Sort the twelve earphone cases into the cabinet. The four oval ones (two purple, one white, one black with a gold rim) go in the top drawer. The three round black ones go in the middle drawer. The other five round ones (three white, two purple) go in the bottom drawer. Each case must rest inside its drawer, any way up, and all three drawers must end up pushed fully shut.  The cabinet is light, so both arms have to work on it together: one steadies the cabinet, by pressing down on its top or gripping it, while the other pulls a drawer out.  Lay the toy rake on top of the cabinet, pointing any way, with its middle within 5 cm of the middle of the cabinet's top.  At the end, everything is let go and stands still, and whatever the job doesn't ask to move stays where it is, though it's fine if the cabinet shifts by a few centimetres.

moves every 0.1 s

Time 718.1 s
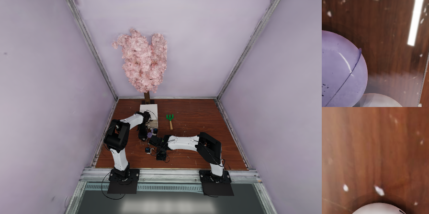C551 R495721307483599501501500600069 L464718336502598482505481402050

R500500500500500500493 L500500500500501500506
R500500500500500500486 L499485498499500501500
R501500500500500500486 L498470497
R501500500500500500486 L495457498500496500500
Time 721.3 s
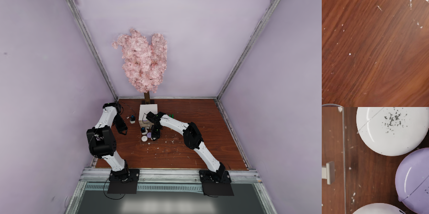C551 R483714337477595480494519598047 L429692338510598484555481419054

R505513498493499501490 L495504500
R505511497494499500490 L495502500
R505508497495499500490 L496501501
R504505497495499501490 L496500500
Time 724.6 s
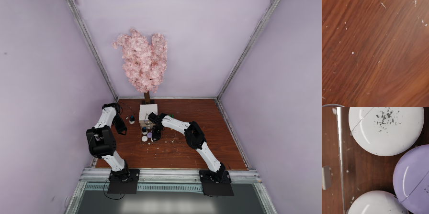C551 R484714337471594482502520598054 L427693339510598485555482418054

R501451516515525508500
R502452521516525509500
R508458523515525509500 L514503496505494500500
R513464525515525508500 L528506492511489499500
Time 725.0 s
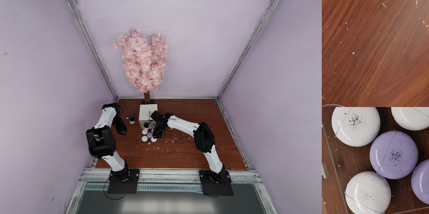C551 R487704340464593500523509597054 L428694338510599486557483419054

R512472521512520507500 L529506491511489499500
R515474523512521507500 L536503493514486498500
R519474526513523508500 L538504495516482497500
R517477522511519507500 L532506495512485497500
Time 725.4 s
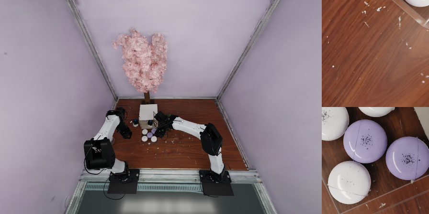C551 R493702342464592513540503592054 L438695332510600499564493424054

R518474524512520507500 L532505495513483496500
R519473525514522508500 L533506497515480496500
R527476525514525508500 L538510492517478495500
R530476526515528509500 L538508491518477495500
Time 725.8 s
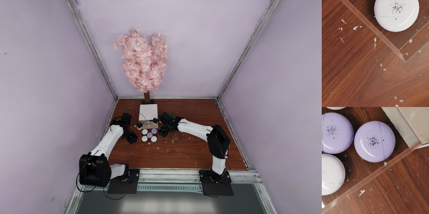C551 R501700345465590526556498583054 L448697326511599512574500433054

R529476529516528510500 L532508496520475496500
R528477529516529511500 L528509499520473497500
R527480530517529511500 L525510500521472496500
R527480530517529511500 L523509502522471496500
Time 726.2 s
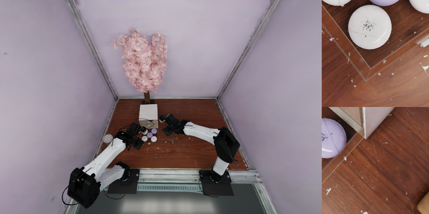C551 R510700349469585543575494566054 L458701320510595530584509446054

R526482531518529512500 L522508503524471494500
R525483531518529513500 L521507505525471493500
R523486531519529513500 L521506506526471491500
R521489530519529513500 L521505506526471489500
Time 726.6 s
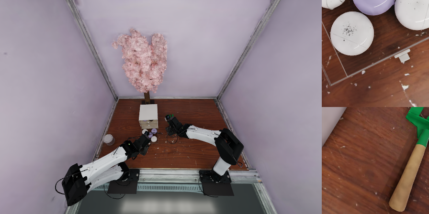C551 R518703354477579557589492546054 L466705316505587548591515463054

R516494528519529513500 L521506506527472486500
R513499525519528513500 L521507506527472485500
R508502521518525511500 L521509509527473482500
R505507515515522509500 L522509511527475480500
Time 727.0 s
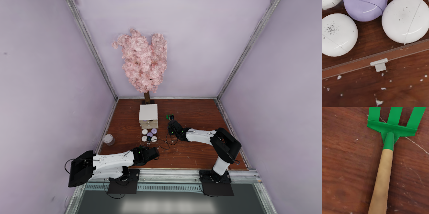C551 R522708358487570570597495524054 L473711314500576565597515482054

R501502511514517508500 L516509518527477478500
R500497510513514508500 L513509522527479477500
R501494509512512507500 L507501529523484481500
R501493509510510506500 L506494533519490485500
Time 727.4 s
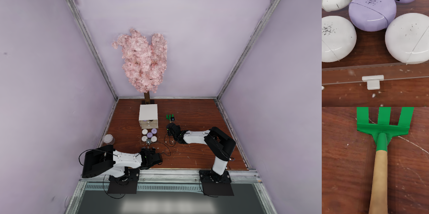C551 R522711359491564576599498513054 L475716319497564577600505500054

R501493506508508504500 L506487536516494488500
R502492505507506503500 L503488537515497493500
R502492504506505502500 L502491534513500497500
R502493503505504502500 L501491533512501499500
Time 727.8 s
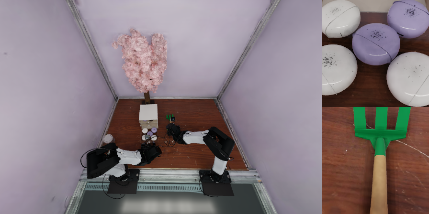C551 R522711360492562578599500511054 L475715329496556583600498506054

R502493503505504501500 L502490534512501499500
R502494503505504501500 L504491534512502498500
R502494503505504501500 L504491534511503498500
R502494503505503501500 L504491535511503498500
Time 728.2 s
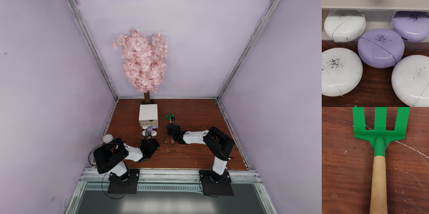C551 R522711360492562578599500510054 L473715339494550586600500507054

R502494502504503501500 L505490537511503498500
R502495502504503501500 L505491539512503498500
R502494502504503501500 L506490540511504498500
R502494502504503501500 L508487538510504497500
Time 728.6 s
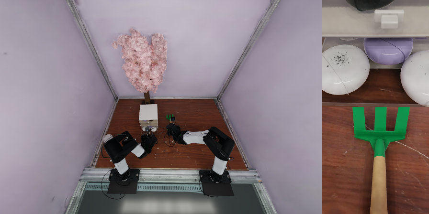C551 R522711360492562578599500510054 L471718350492547588600503507054

R502495502504503501500 L509486533509504497500
R502495502504503501500 L509487526508504497500
R502494502504503501500 L507490517507503497500
R502494502504503501500 L506491514506502497500
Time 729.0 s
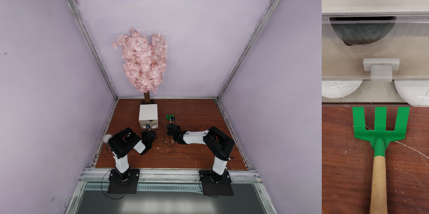C551 R522711360492562578599500510054 L472717357494544590600503505054

R502494502504503501500 L505491513505502497500
R502494502504503501500 L505491515505501497500
R502494502504503501500 L504492514505501497500
R501494502504503501500 L504493512505501497500
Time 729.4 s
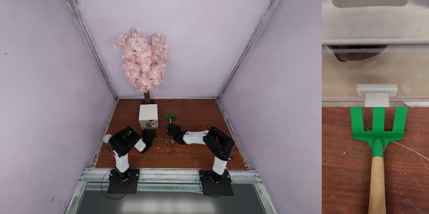C551 R523710360493561579600500509054 L473717360494544590600503505054

R500495502503502501500 L504493511505501497500
R500496502 L504492510505501497500
R501497501 L504492509505501497500
R501498501 L503491508505501496500
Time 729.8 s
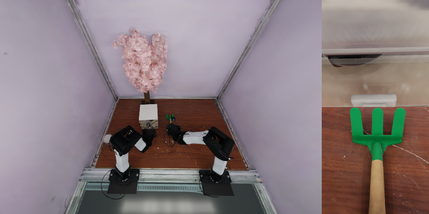C551 R522710360493560580600500508054 L473717361495544590600503504054

R501498501 L503490507505500496500
R500498501 L503490507505500496500
R501498501 L504489506506500496500
R501498501 L504489506505500496500
R500498501 L503489506505500496500
R500498501 L503489506506500496500
R501498501 L503489506506500496500
R501498501 L503489506505500496500
R500498501 L503489506505500496500
R500498501 L503489506506500496500
R501498501 L503489506506500496500
R500498501 L504489507506500496500
R501498501 L503489507506500496500
R501498501 L503489507505500496500
R501498501 L504489506505500496500
R500498501 L504489506506500496500
R500498501 L503489506506500496500
R500498501 L503490506505500497500
R500498501 L503489506506500496500
R500498501 L503489506506500496500
R500498501 L503489506506500496500
L503489506506500497500
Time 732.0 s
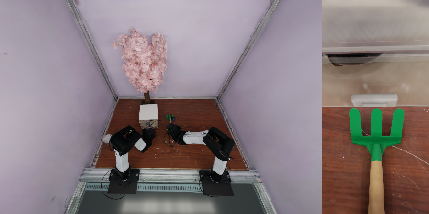C551 R523710360494559580600500508053 L473718361495544590600503504054

L503489506505500497500
L503490506505500496500
L503490506505500496500
L504489506505500496500
L504490506505500497500
L503490506505500497500
R499503512500500500495 L503490506505500497500
R498507522500500500495 L504490506505500497500
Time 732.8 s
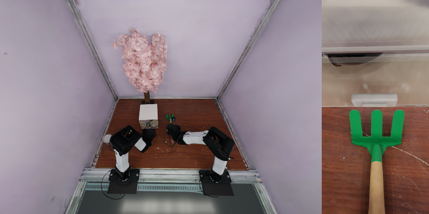C551 R522710361494559580600500507051 L473717361495544590600503504054

R496507523 L503490506505500497500
R496513520 L504490506505500497500
R495515513 L504490506505500496500
R494516511 L503490506505500496500
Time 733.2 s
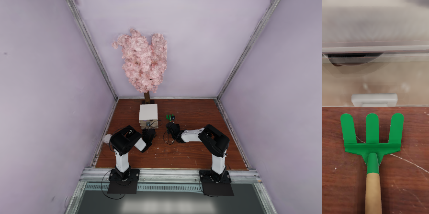C551 R523714366496559581600500505049 L473718361495544590600503504054

R494512509 L503490506505500497500
R495509509 L504489506505500496500
R494507509 L504490506505500497500
R494508509 L503490506505500497500
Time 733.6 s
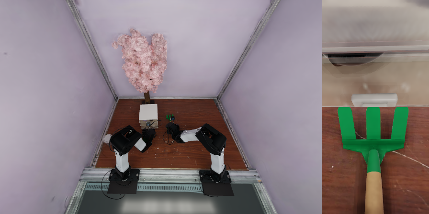C551 R523717367495559581600500506049 L473717361495544590600503504054

R495508508 L503490506505500497500
R495507508 L504489506505500496500
R496508508 L504490506505500496500
R496508508 L504490506505500497500
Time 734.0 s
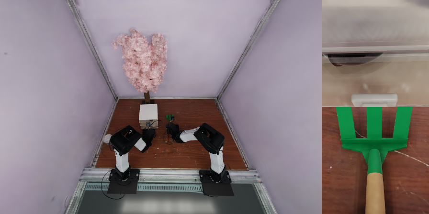C551 R522719368495559581600500506049 L473717361495544590600503504054

R496508507 L504490506505500497500
R496505506 L503490506505500497500
R495503505 L503490506505500497500
R496502505 L504489506505500496500
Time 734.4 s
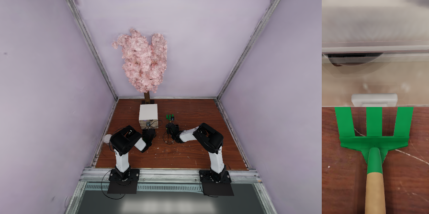C551 R522720369495559581600500506049 L473717361495544590600503504054

R496503505 L504489506505500496500
R496503504 L504490506505500497500
R497503504 L504490506505500497500
R497503504 L503490506505500497500
R497503504 L503490506505500496500
R497503504 L503490506505500497500
R497503504 L503490506505500497500
R497503504 L504490506505500497500
R497503503 L504489506505500497500
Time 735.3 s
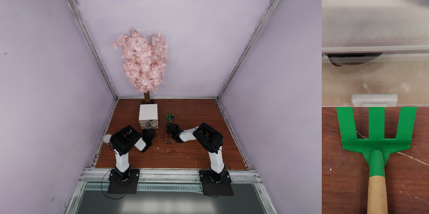C551 R522720369494559581600500507049 L473717361495544590600503504054

R498503502 L503489506505500497500
R498502501 L503490506505500497500
L504489506505500497500
L504490506505500497500
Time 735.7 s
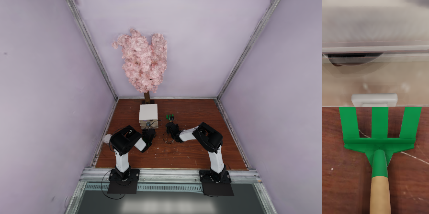C551 R521721370493559580600500508049 L473717361495544590600503504054

L504490506505500497500
L504489506505500496500
R500500500501500500493 L503485492505499497500
R500500500500500500493 L502479478504499498500
R501500500500500500486 L501480478504498498500
R501500500500500500486 L498477474503497498500
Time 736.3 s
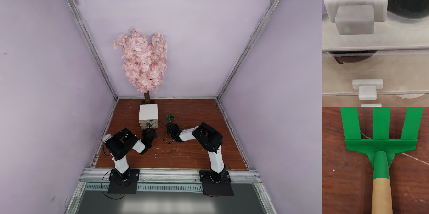C551 R521721370493559580600501508035 L474712357497541591600501503054

R501500499500500500486 L492480473502495499500
R501500499500500500486 L487476471501494499500
R501500499500500500486 L484472473502493499500
R501500499500500499487 L480472478501493499500
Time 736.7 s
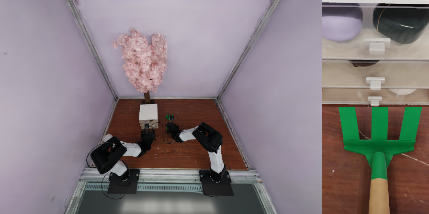C551 R521720370493559581600501508018 L473701351496538592600497505054

R501500499500500499489 L476477479500493501500
R501500499500500500490 L473481480498494503500
R501500499500501500493 L472483480497495503500
R502486498499500498490 L474485481497496503500
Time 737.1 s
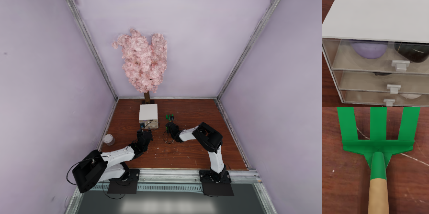C551 R521720370493559580600501508017 L467691346494537593600496508054

R505471497498501497490 L476486483498497502500
R506463497497501497490 L480490487498497502500
R503451499499500498490 L484495489498497502500
R499446503501500500490 L488498489498498502500
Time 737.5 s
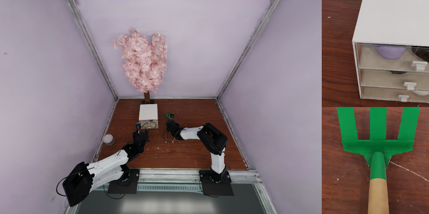C551 R521712370494560579600499508017 L461688343492538592599498510054

R497447503501499500490 L489498490
R499459501 L491496492
R497460500501495500490 L494501493
R494458500501492499490 L495507494500499500500
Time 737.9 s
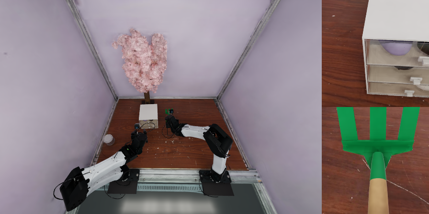C551 R519701372492560580599499510017 L459687341491539592599499510054

R490450501502489500490 L496511494499499500500
R491456501503491501490 L496510494
R487455500502490501490 L497509495
R483457499501489499490 L497508495
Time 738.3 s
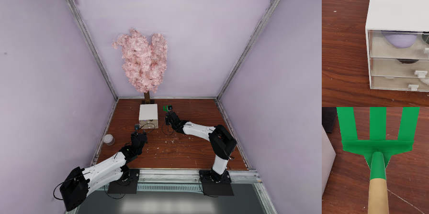C551 R515690374485558580598499520017 L458689340490541591599501510054

R480456499500489499490 L497509495501499499500
R474456499500489499490 L498506496
R469463497498488499490 L499504497
R466470496497488498490 L500502497502499498500
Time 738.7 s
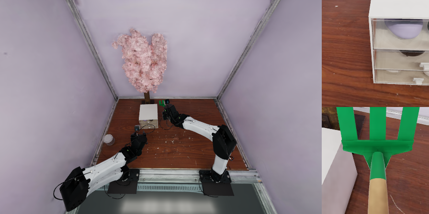C551 R508675377476556580596500528017 L458692339490542590599502510054

R459484495496489498490 L500501498502499498500
R455497492495490497490 L500500498502499498500
R453502492495491497490 L500500498502499498500
R467503492496493498490 L500500498502499498500
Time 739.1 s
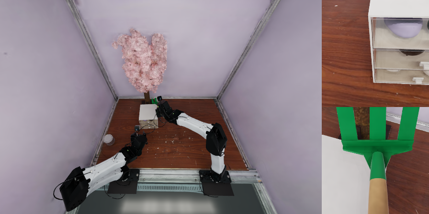C551 R494671379469557576593501537017 L458692339490542590599502510054

R468505493497496498490 L500500498502499498500
R467508494498498499490 L500500498502499498500
R462509496 L500500498502499498500
R470510494 L499500498502499498500
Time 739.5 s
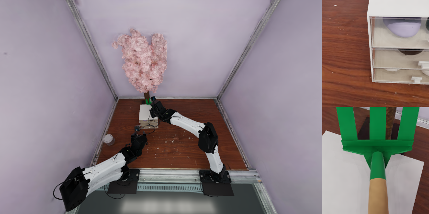C551 R483674379466559574591501541017 L458692338490542590600501510054

R480513495
R488511497
R490510499
R489509498
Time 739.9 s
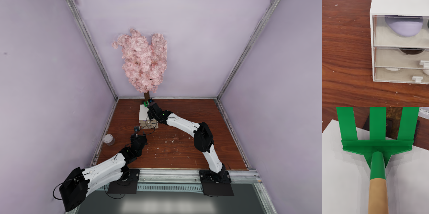C551 R479680379468561572591500541017 L458692338490541591599501511054

R488505498
R488502497502502502490
R489498498503502503490
R489498499503502503490
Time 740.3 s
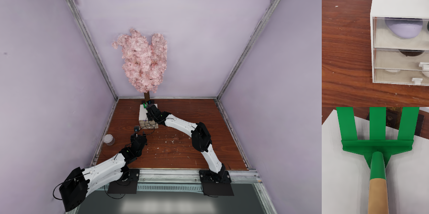C551 R477683378468562572591499541017 L458692338490540591599500511054

R489499499503502503490
R490499499502502503490
R492498498502501502490
R494498497
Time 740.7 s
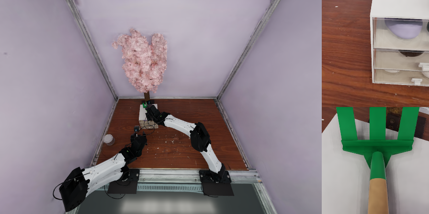C551 R476684379468560573591500541017 L458692338490540591599500511054

R494498496
R495498496
R495498497
R495498497
R495498496
R495498496
R495498496
R495498496
R495498496
R496498497
R497499499
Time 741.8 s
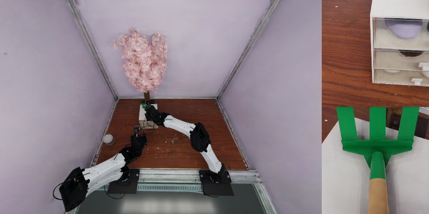C551 R475683378467560573591500541017 L458692338490540591599500511054

hold
hold
hold
R500497501
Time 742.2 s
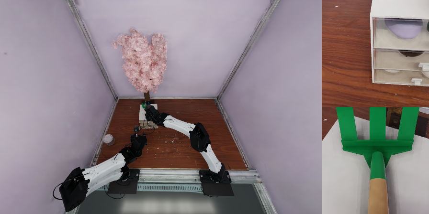C551 R475684378467560573591500541017 L458692338490540591599500511054

R500498500
R499498500
R499498500
R499498500
hold
R499498500
R499498500500501501522 L512502509500501492500
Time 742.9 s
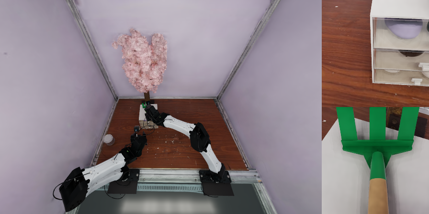C551 R475683378468559574592500540019 L458692338490540591599499511054

R499498500500501501522 L523503518500503484500
R500484499500501500517 L531503523501504478500
R502471497 L535500524502505475500
R503471496 L530491520504504477500
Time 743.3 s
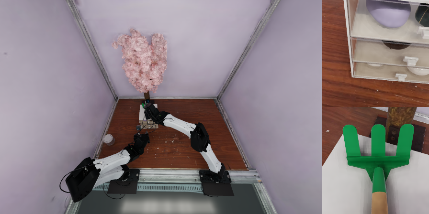C551 R474677379467557575592502539037 L464698342498545589599488509054

R511472490500501497500 L530485521506504474500
R520476484500502495500 L530486522505504473500
R520480483500502495500 L526488519504503478500
R527468479501503497500 L524488521504504477500
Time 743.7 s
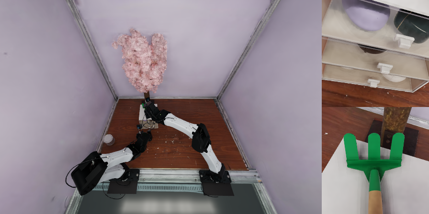C551 R476672377470557576593499538037 L470698346508544589595470507054

R532461476503504498500 L523487523504504476500
R531467478502503498500 L519488522504504479500
R533470476502503499500 L515489523503504480500
R536475474 L510489526503503479500
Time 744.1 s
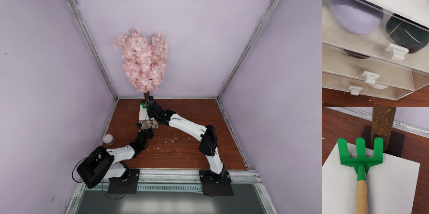C551 R483664372472555578594497535037 L472700350515543589589455507054

R532483476 L507490524503502482500
R533480475498501500500 L509489522503503486500
R535480473497500501500 L511485521504504490500
R534487474496499500500 L509484519505503493500
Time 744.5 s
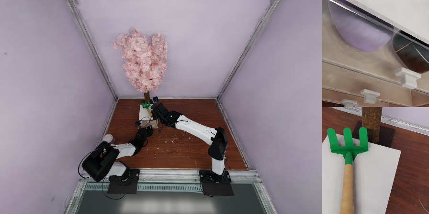C551 R492659365473556579594498534037 L472700355519542589584446507054

R536490472496499500500 L507486518504502495500
R537494472496498501500 L506489516503502496500
R533500475495498500500 L505490515503502497500
R528506480496498501500 L504490514503502497500
